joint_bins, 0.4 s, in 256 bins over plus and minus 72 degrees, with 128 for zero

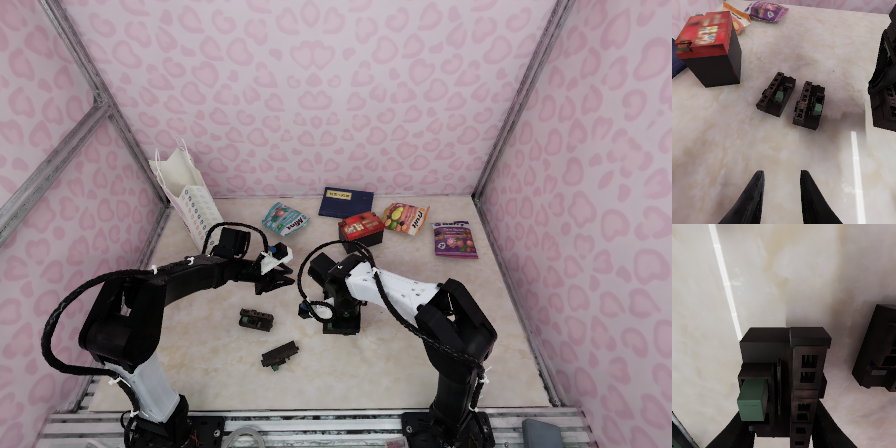R joints 44 102 73 -61 0 -44, 229 -83 62, -1 -1 -100, 100 -4 -1, 41. L joints -16 103 59 -10 48 45, 358 72 90, 17 -82 -55, -98 -21 2, 31. Camera -121 -61 880, 65 0 -76, -1 -100 -1

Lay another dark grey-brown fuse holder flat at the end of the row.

128 131 122 134 127 130 0 128 128 128 128 128 128 88
